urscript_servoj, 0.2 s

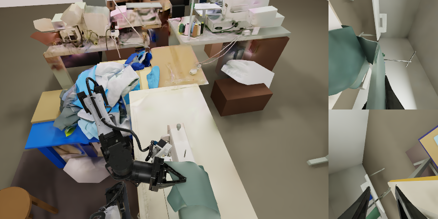R joints -85 118 110 -39 -29 67, 129 -758 219, 54 -55 -63, -38 51 -77, 48. L joints -77 111 102 -3 -51 -100, 249 -278 357, 90 -42 -12, 12 -3 99, 3. Camera 146 -442 875, 20 64 -75, 96 -29 0
servoj([-1.4846, 2.0636, 1.9144, -0.6774, -0.5045, 1.1716]) # right
rq_move(121) # right
servoj([-1.3452, 1.9371, 1.7857, -0.0581, -0.8880, -1.7532]) # left
rq_move(247) # left

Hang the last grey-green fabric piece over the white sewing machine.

rq_move(117) # right
servoj([-1.3957, 1.8781, 1.6450, -0.0645, -1.0079, -1.8459]) # left
rq_move(255) # left
